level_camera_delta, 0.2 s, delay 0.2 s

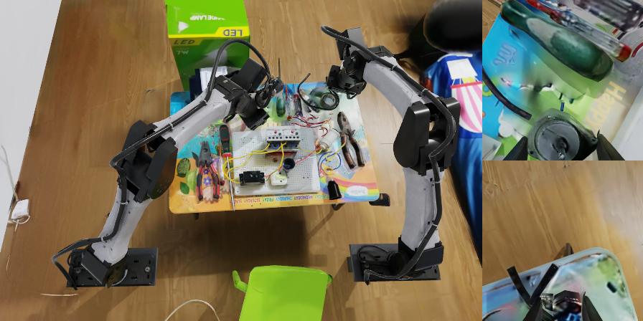R 319 838 552, 9 94 33, 96 1 -27, 32. L 58 823 445, 37 89 24, 55 0 -84, 57. Camera 854, 1 94 34, 100 -1 0

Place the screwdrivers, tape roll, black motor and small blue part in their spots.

R498448506511500503483 L501452503507500494470
